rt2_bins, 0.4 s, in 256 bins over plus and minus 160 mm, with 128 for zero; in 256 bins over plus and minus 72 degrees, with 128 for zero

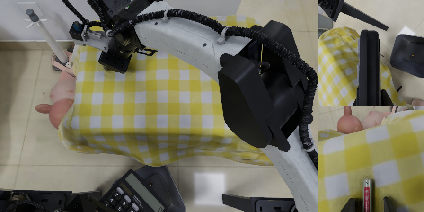R 372 143 10, 10 47 -88, 98 -21 -1, 35. L -3 78 105, 5 -64 -77, -55 63 -55, 20. Camera 64 -8 544, 33 3 -94, 3 -100 -2

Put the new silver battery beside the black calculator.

0 128 128 128 128 128 128 251 128 128 128 128 128 128 255
